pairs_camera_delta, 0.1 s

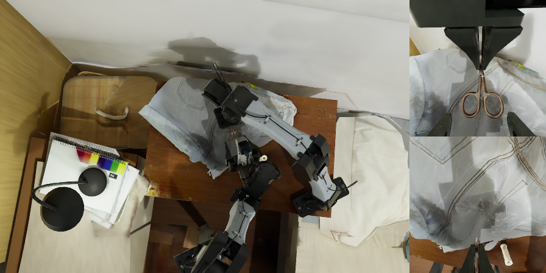R 84 -56 1131, -1 15 99, 95 -30 5, 5. L 105 18 1139, -30 -82 48, 95 -30 7, 66. Camera 1248, 0 -15 -99

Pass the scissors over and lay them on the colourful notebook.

R: position x=+0 y=+0 z=+0 grip=-5 | L: position x=+1 y=-16 z=-4 rotation rx=+0.8 ry=+1.4 rz=+0.3 grip=-1
